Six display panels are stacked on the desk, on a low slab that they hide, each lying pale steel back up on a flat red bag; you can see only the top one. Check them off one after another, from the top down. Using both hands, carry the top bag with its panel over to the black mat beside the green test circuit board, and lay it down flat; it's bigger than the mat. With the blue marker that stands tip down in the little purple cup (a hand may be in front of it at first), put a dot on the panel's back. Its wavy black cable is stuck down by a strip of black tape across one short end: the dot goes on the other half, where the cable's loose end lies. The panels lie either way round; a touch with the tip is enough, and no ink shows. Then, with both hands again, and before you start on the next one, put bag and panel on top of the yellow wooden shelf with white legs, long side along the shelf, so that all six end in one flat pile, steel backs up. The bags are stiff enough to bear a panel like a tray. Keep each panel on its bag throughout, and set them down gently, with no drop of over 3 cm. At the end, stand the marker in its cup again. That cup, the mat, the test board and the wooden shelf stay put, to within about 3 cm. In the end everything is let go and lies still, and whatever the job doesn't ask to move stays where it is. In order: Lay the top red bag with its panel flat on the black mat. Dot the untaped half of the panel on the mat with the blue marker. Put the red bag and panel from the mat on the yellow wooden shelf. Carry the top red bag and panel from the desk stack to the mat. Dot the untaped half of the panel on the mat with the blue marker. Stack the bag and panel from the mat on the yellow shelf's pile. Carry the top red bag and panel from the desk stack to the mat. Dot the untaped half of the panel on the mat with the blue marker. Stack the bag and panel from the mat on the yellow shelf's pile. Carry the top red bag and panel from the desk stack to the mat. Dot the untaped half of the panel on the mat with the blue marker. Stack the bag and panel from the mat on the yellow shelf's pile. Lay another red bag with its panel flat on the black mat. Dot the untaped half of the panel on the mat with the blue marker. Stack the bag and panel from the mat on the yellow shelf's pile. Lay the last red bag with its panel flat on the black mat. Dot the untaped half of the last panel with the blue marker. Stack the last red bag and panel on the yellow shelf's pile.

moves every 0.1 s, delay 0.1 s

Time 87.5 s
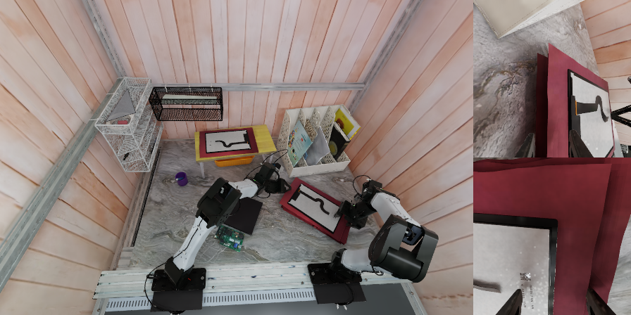C551 R620711332489599508580514441056 L567712370586549512550421465030

R495500508503500502500 L499502500
R496500507503499502500
R496500507503499502500
R495500507503499502500
R495500507503499502500
R496500506
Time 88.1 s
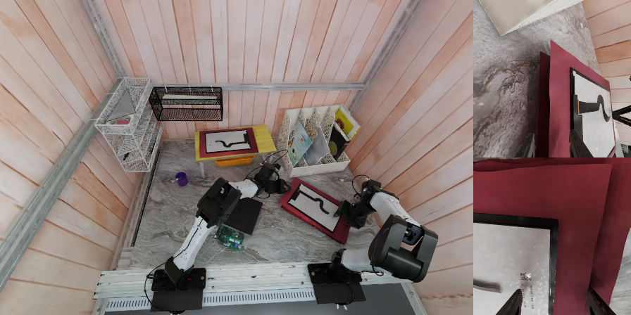C551 R619711332488599508580514441056 L567712370586549511550421465030

R497500504
R498500502
R498500501
R499500501
hold
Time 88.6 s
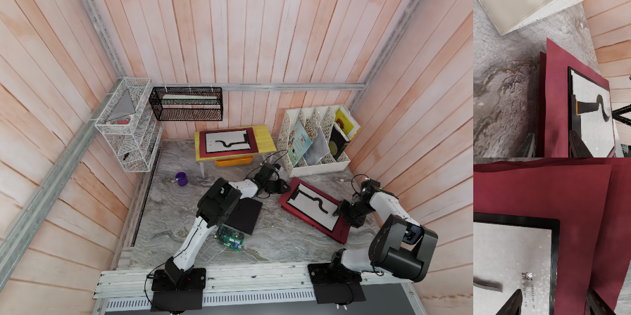C551 R619711333487599510580517442056 L567712370586549511550421465030

hold
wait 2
R502497498502498501500 L500500500500500500495
R505493497504496502500 L500500500500500500495
R507488496509497503495 L500500500500500500494
R509484495513498502495 L500500500500500500494
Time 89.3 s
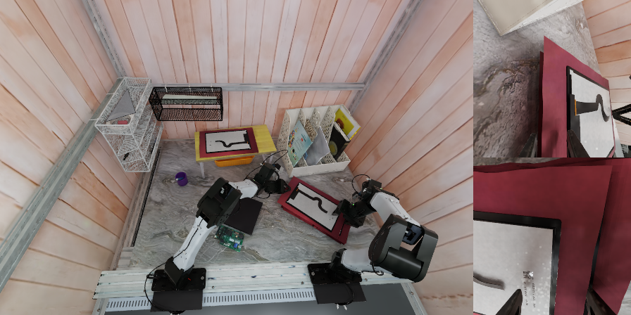C551 R619711334483598513579522443054 L567712370586549511550421465025

R509483492515500501494 L500500500500500500494
R508486490515500500495 L500500500500500500494
R508492489514501501494 L501499499500500500494
R509495490515501501494 L501499499500500500494
R509497491515502500494 L501498500500500499494
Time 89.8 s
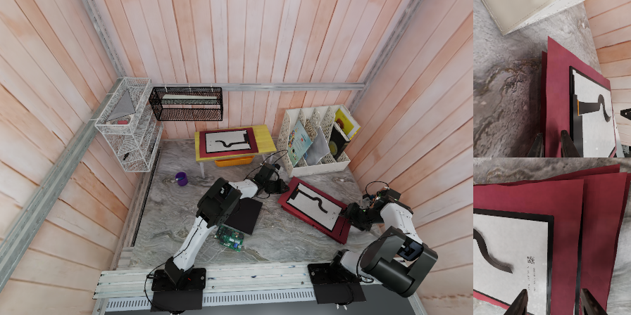C551 R622706331479592534575537445044 L567713370586550512551421466014

R509497493516501499494 L500498501500500499495
R510496494517501499494 L500498500500500499495
R511495495517502499494 L501498500500500499495
R511495494517502499494 L501498500500500499507
R510495494517501498495 L501498500
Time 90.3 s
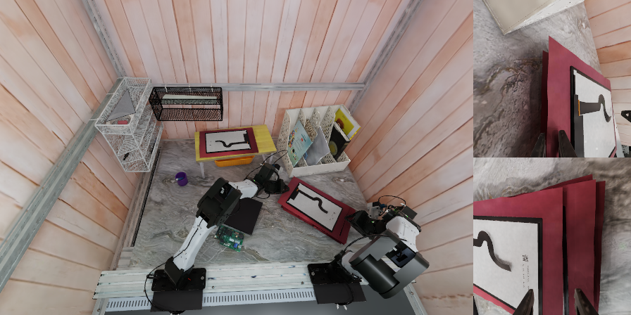C551 R626705329479582553569551449033 L567713370586550512551421466012

R510495494517503499494 L501498501
R509495494516504500494 L501498501501500500500
R507497496517505501500 L501496501502500500500
R505499497517506503500 L501493501503500501500
R503501498518507504500 L500491502503499502500
